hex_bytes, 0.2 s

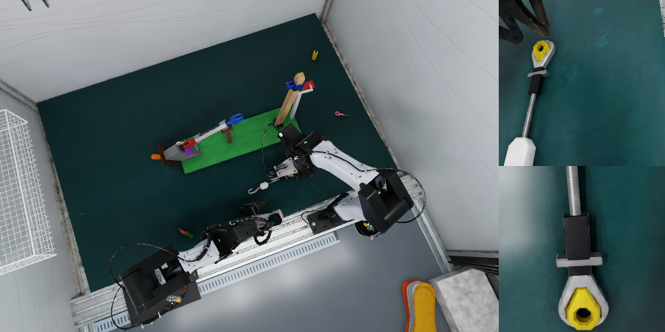R 164 1056 254, -2 100 -3, -35 2 94, 34. L 58 1046 121, 63 52 58, 42 40 -82, 51. Camera 1093, 0 97 25, 100 0 0

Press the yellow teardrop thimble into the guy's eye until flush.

8048018018087FD7FEA0A8008008008008008006E8
